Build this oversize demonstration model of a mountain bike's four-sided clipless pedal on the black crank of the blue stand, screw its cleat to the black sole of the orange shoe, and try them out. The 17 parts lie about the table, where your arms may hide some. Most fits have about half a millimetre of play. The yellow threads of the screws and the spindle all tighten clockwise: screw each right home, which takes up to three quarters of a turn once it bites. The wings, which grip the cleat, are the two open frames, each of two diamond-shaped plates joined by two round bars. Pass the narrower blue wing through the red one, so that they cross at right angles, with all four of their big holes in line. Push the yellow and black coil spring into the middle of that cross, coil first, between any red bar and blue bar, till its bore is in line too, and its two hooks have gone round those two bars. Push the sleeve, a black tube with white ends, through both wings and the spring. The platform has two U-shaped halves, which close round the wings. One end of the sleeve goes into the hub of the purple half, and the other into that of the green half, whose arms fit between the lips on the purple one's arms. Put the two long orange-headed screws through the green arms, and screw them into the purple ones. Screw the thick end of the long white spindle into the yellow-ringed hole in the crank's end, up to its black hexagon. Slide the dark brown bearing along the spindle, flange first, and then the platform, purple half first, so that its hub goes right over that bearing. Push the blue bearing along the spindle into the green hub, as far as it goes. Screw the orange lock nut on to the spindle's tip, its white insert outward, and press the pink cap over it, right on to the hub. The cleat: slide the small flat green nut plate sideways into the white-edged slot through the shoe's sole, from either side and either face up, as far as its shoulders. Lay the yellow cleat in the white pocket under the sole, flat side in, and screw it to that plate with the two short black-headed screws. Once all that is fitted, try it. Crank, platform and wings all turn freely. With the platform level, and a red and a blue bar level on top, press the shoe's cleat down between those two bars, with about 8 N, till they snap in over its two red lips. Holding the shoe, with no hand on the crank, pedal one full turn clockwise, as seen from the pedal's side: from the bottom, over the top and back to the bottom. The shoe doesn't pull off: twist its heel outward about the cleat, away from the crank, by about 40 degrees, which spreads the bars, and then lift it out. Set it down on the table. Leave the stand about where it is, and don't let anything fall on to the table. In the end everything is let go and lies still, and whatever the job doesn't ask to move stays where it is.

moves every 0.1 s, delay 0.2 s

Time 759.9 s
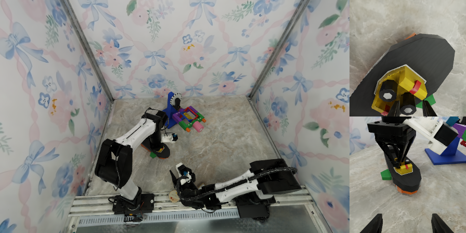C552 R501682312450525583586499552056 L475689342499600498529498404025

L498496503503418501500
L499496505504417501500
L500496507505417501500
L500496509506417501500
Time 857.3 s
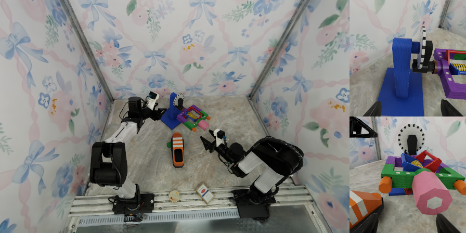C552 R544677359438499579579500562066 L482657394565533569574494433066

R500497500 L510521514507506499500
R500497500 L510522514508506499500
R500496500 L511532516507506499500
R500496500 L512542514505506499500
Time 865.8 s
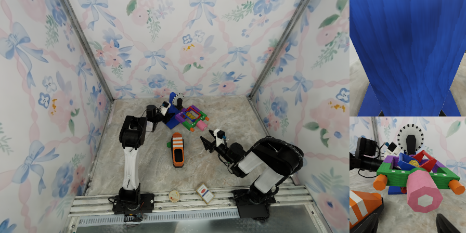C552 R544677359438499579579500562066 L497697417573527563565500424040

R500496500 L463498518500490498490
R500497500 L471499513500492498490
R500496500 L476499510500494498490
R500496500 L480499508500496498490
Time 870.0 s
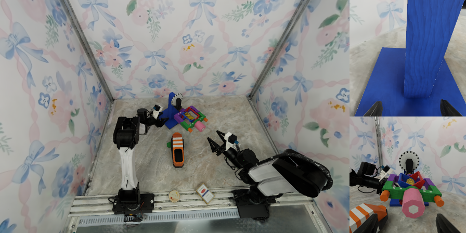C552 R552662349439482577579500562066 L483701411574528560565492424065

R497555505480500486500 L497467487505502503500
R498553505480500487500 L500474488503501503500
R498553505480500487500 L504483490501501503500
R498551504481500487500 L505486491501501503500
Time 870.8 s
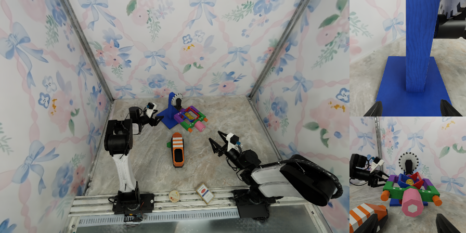C552 R552664349439485578579500561066 L476688405575525561564496423065

R499527501490500493500 L505484493502500503500
R499521501492500495500 L505485493502500503500
R499516501494500496500 L506487494502500503500
R499511500496500497500 L507489495502500503500
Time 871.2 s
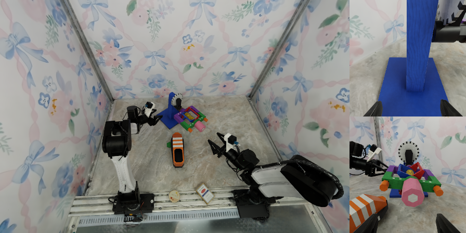C552 R552669349439493579579500561066 L475685404575525561564496423065

R500506500 L508492496502500503500
R500502500 L509492496502501503500
L509492496502501503500
R500497500 L509492497502500503500
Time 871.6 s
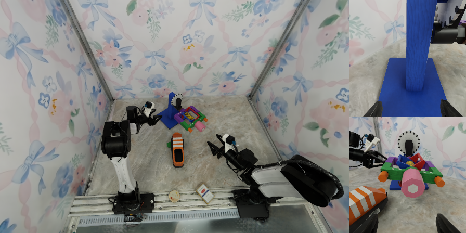C552 R552673349439499579579500561066 L474685404575525561564496424065

R500497500 L508492498502500503500
R500497500 L505495499502499503500
R500497500 L505500500
R500497500 L502503500
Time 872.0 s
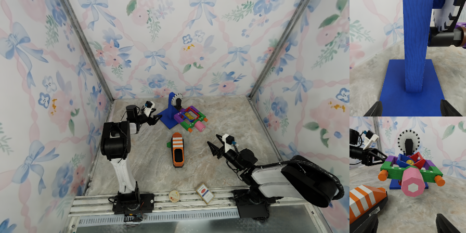C552 R552673349439500579579500561066 L475682403575525562564498423065

R500498500 L500503501
L499502501
hold
hold
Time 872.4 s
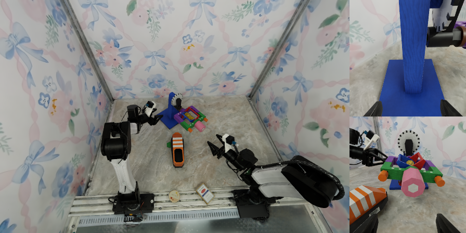C552 R552673349439500579579500561066 L476682403574527562565499424065

hold
hold
hold
hold
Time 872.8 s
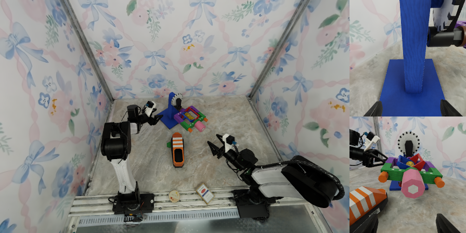C552 R552672349439499579579500561066 L476682403574527562565500424065

hold
hold
hold
hold
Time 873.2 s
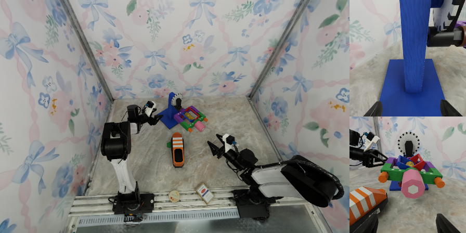C552 R552672349439499579579500561066 L476682403574527562565500424065

hold
hold
hold
hold
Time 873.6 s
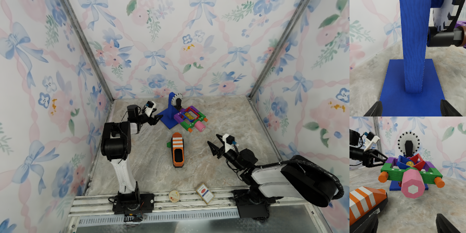C552 R552672349439499579579500561066 L476682403574527562565500424065

hold
hold
hold
hold
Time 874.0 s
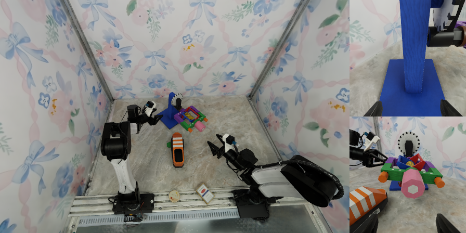C552 R552672349439499579579500561066 L476682403574527562565500424065

hold
hold
hold
hold
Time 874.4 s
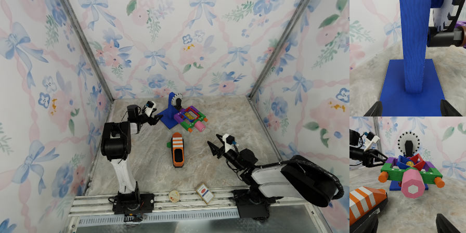C552 R552672349439499579579500561066 L476682403574527562565500424065

done
